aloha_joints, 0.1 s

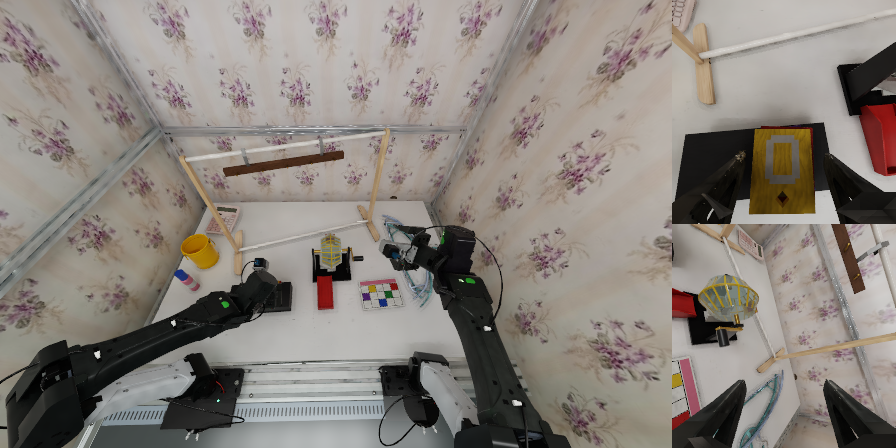R joints -8 57 48 -19 -40 -78, 317 -238 274, 76 54 -36, 55 -24 80, 79. L joints -46 68 36 -27 -26 -36, 248 159 98, 64 -2 -77, -3 -100 0, 81. Camera -56 -60 791, 64 -2 -77, -2 -100 1
[-0.795, 1.186, 0.633, -0.469, -0.451, -0.635, 0.88, -0.133, 0.999, 0.839, -0.335, -0.695, -1.353, 0.86]

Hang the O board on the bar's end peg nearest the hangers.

[-0.791, 1.186, 0.604, -0.450, -0.445, -0.624, 0.89, -0.133, 0.999, 0.839, -0.335, -0.695, -1.353, 0.87]
